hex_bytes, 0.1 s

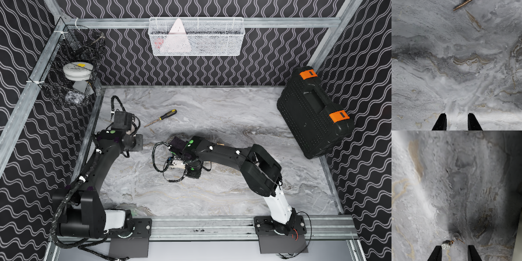R -3 914 330, 0 100 0, 23 0 97, 25. L -256 816 420, 0 92 40, 100 0 1, 23. Camera 947, 0 86 51, 100 0 0

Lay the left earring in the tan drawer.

7FE80080D800800800B96800800800800800800BE6
